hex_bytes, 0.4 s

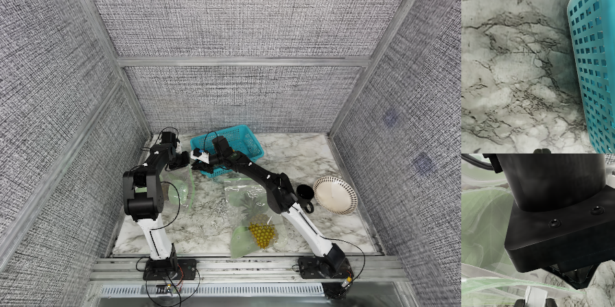R -182 764 539, -93 36 -6, -10 -9 99, 14. L -231 795 577, 23 89 39, 94 -30 14, 0. Camera 887, 0 78 63, 100 0 0

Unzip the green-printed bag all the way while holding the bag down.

80080080080080280FDD97F07F38058147FA7FEFFF
